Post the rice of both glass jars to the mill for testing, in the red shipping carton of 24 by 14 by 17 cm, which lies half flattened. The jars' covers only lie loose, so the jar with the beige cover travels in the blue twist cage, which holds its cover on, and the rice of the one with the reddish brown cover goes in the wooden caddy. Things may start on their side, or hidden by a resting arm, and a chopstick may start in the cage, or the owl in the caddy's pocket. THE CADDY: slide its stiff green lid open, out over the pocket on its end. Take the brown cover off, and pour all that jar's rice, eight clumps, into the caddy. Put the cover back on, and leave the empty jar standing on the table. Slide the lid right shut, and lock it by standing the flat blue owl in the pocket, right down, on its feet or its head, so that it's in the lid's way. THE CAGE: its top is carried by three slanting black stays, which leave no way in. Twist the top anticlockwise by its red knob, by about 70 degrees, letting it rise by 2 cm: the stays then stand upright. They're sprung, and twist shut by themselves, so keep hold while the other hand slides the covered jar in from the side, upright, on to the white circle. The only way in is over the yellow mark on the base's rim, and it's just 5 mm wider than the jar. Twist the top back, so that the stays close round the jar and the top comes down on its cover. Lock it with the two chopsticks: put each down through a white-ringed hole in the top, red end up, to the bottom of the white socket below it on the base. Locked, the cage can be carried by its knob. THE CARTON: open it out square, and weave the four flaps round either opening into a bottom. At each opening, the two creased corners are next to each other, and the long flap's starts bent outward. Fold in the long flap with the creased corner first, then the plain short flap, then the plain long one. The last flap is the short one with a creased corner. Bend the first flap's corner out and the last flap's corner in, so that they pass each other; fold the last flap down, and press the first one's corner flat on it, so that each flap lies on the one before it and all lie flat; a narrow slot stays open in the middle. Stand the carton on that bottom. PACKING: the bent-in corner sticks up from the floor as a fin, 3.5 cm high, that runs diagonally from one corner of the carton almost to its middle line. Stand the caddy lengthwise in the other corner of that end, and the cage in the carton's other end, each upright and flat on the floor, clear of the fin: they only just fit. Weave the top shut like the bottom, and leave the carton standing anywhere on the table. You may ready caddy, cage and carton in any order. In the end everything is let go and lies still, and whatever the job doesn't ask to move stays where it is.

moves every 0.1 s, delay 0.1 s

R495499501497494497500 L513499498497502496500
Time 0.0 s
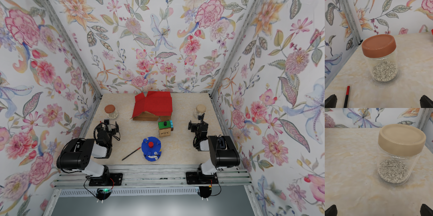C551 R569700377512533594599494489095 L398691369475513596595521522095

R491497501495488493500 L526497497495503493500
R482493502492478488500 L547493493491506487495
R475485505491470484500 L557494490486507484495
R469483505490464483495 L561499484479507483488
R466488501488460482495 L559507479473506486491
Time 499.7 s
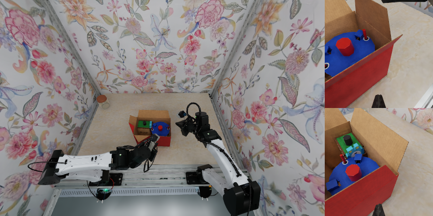C551 R522664350430549553561500579000 L493671319556551565575501434000

R500499498 L493495509503493498500
L494495509502493498500
L494495509502494499500
L494495509502494499500
L494495509502494499500
L494495509502494499500
L494495509502494499500
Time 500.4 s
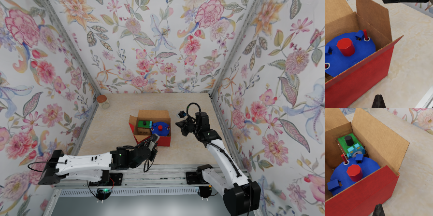C551 R521664349430548553560501580000 L493671319556550566576501435000

L495495508502494499500
L496496505502496499500
L498496503
R500498501 L499497501
R500498501 L500497501
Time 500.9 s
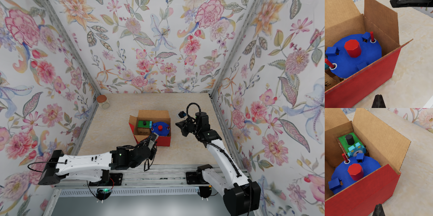C551 R521664349430549552560501580000 L492670321553549569579502438000

R500498501 L500497501
R500498501 L500497501
R500498501 L500497501
R500498501 L500497501
R499498501 L500497500
L500498500
L500498500
L500498500
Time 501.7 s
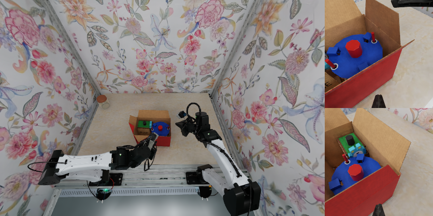C551 R521664349430549552560501580000 L491670321553549570579502439000

L501498500
L499493510
L498487520
L498481529499500500500
L502476530498501501500
L505487525495505505500
L505501521492507509500
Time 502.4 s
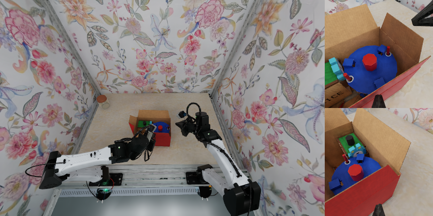C551 R521664349430549552560501580000 L489664332549548572583500444000

L503515516489509513500
L503521513488509514500
L503526509487510513500
L502529507487510513500
R495502501 L501532503486510512500
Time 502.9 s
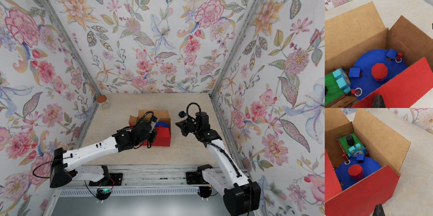C551 R521664349430549552560501580000 L490666342546561565580502441000

R489503502 L501535500486510512500
R483505502 L499541493484510513500
R482507504 L497547487483511514500
R479509502496502498500 L497538485486509511500
R475512499493501495500 L496531485488507509500
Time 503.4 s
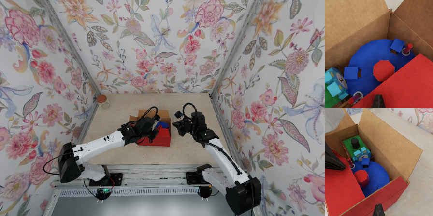C551 R515664349428548550557500582000 L490674346544571554577502436000

R477515499491502492500 L497502473493505505500
R482515500490503490500 L500473462498504500500
R489521500489505488500 L483465453498504500500
R492526499488505487500 L468459452499503499500
R496531498488505486500 L449465459
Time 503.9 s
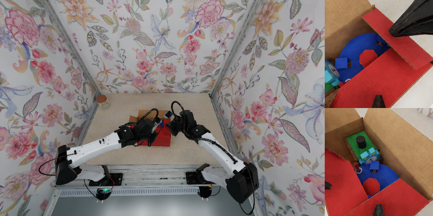C551 R505668349433559545556501583000 L489668336547572551573501432000

R499533497489505486500 L440476462498499502500
R505538495488506484500 L437487463497500504500
R510544492487506483500 L435495463496501505500
R512537492488505486500 L436505474500504502500
R513534490489504488500 L437512486504507497500
